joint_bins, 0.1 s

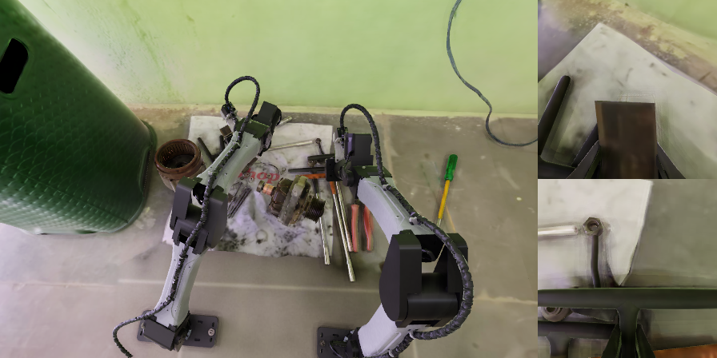R joints 6 117 76 -18 -2 -3, 486 -171 30, 51 10 -86, 17 -98 -1, 13. L joints -19 148 126 -53 -43 -54, 554 161 29, 41 58 -71, 70 -70 -17, 42. Camera 148 2 756, 35 4 -93, 8 -100 -1

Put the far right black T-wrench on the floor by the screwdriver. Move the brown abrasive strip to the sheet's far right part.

128 123 133 117 128 127 0 128 127 134 121 128 128 99
